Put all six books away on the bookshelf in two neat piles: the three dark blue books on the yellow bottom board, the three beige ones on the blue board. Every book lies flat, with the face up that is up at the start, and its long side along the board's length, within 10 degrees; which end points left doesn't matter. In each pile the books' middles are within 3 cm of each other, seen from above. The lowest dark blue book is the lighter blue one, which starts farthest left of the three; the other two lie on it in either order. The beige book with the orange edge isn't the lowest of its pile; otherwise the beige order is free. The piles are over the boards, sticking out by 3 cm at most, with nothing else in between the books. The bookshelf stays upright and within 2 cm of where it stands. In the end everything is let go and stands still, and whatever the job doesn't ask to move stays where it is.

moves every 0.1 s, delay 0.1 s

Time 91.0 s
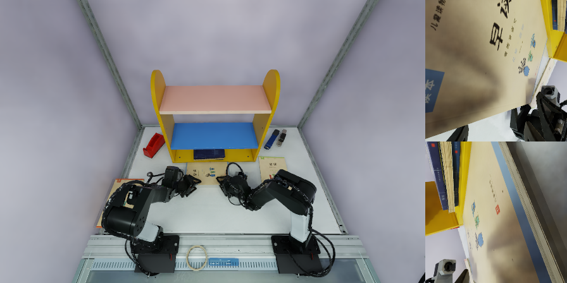C550 R508714362439549562534587464050 L481710356570559540548420536049

R501501503 L500493493505496500500
R501501502 L500496492503497500500
R502501501 L499498492501497501500
R502501501 L499499491501497501500
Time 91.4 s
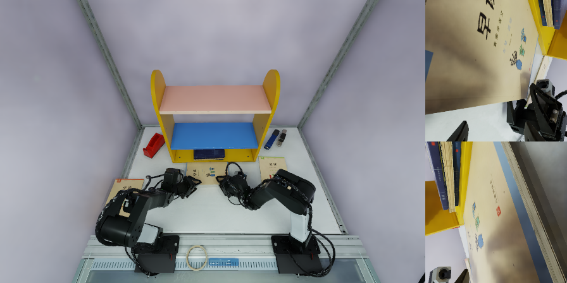C550 R508714363439549562533587464050 L482707354570557544547418532049

R502501501 L499499490500497501500
R502501501 L498503489499497501500
R502501501 L497505491498496501500
R502501501 L497507493497496501500
